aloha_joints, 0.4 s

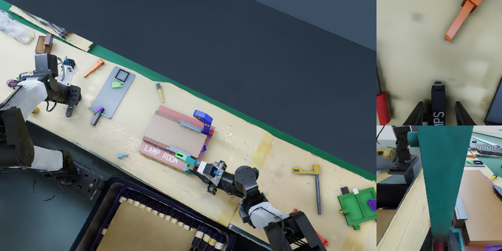R joints 50 116 39 57 -41 -14, 196 22 65, -5 97 -25, 100 5 0, 16. L joints 32 85 41 -32 5 16, 236 518 17, 23 6 -97, 26 -97 1, 43. Camera 64 -26 1053, 24 12 -96, 45 -89 0
[0.560, 1.485, 0.710, -0.566, 0.085, 0.287, 0.46, 0.872, 2.016, 0.673, 0.992, -0.717, -0.244, 0.17]

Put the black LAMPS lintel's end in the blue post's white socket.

[0.559, 1.494, 0.708, -0.543, 0.091, 0.285, 0.46, 0.872, 2.016, 0.673, 0.992, -0.717, -0.244, 0.00]
